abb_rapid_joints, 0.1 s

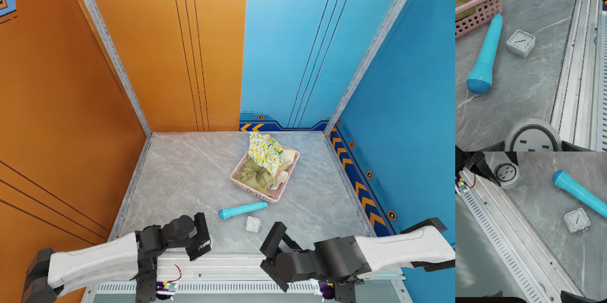R joints 23 78 76 -62 19 39, -5 -93 196, 27 45 -85, 81 -59 -5, 74. L joints 13 48 27 -23 5 5, 90 163 84, 21 -68 -70, -95 -30 0, 68. Camera -107 62 879, 64 1 -77, 0 -100 -1
T_ROB_R: MoveAbsJ [23.2,78.1,75.9,-61.9,19.3,39.2], vmax, fine, tool0;
T_ROB_R: g_MoveTo 74.0;
T_ROB_L: MoveAbsJ [13.5,48.3,27.2,-23.4,5.4,5.4], vmax, fine, tool0;
T_ROB_L: g_MoveTo 68.5;

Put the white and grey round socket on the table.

T_ROB_R: MoveAbsJ [26.1,81.1,76.9,-67.7,20.8,47.8], vmax, fine, tool0;
T_ROB_L: MoveAbsJ [22.8,48.8,26.1,-24.6,10.8,11.0], vmax, fine, tool0;
T_ROB_L: g_MoveTo 27.2;
